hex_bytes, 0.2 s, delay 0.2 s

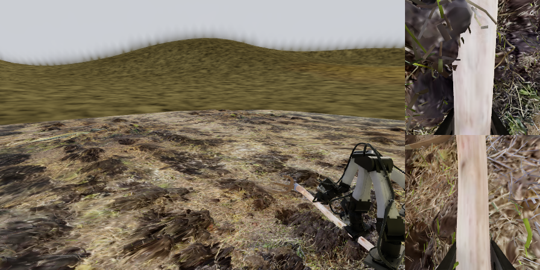R 817 812 1539, -36 72 60, 91 40 7, 35. L 841 802 1110, 36 91 20, 91 -39 11, 36. Camera 876, 0 20 98, 100 0 0

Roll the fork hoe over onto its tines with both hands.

83C84B7D88027EA729FFF7FF93B8C979386F768A6F
